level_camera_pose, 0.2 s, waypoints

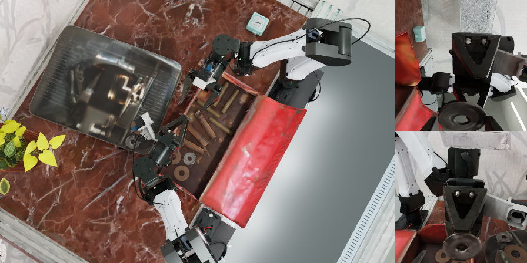R -21 1058 191, -51 1 -86, -86 1 51, 62. L -43 1073 152, 56 2 83, -3 -100 4, 43. Camera 1292, 0 99 11, 100 0 0
R495764298449501414414501551062 L489768288556502583497400504043

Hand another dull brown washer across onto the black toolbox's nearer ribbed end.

R495764298449501414414501551061 L489766288556500583498400501031
